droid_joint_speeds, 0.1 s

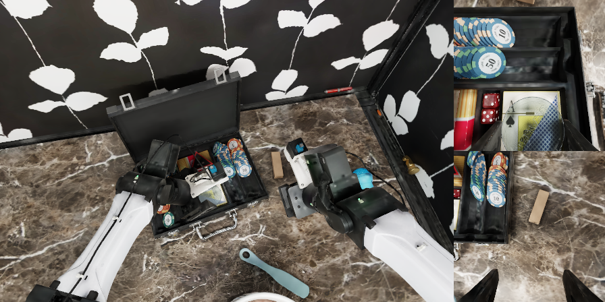R joints 13 101 73 -30 1 1, 434 -212 114, 51 9 -85, 18 -98 0, 70. L joints -25 146 124 -45 30 50, 487 -11 31, 10 -60 -79, -99 -17 1, 63. Camera 211 -9 766, 47 -9 -88, -19 -98 0

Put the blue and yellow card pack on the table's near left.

[0.00, 0.00, 0.00, 0.00, 0.00, 0.00, 0.23, 0.00, 0.01, 0.28, -0.28, -0.02, -0.04, 0.43]
